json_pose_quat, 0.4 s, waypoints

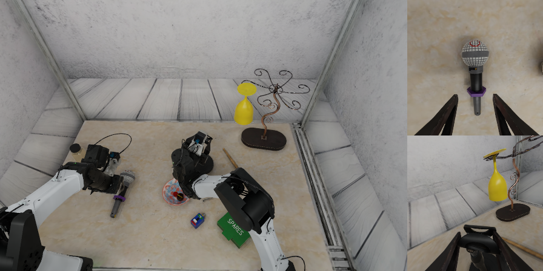R 462 -64 200, 92 -40 0, -39 -89 -23, 54. L 308 275 95, 34 -5 -94, -16 -99 0, 57. Camera -131 -80 895, 66 2 -75, 2 -100 -1
{"right": {"position": [0.462, -0.064, 0.200], "rotation": [0.064, 0.671, -0.225, 0.704], "gripper": 0.054}, "left": {"position": [0.308, 0.275, 0.095], "rotation": [0.013, 0.982, -0.081, 0.172], "gripper": 0.057}}

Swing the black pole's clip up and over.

{"right": {"position": [0.468, -0.063, 0.209], "rotation": [0.068, 0.709, -0.039, 0.701], "gripper": 0.049}, "left": {"rotation": [0.014, 0.982, -0.082, 0.172], "gripper": 0.056}}
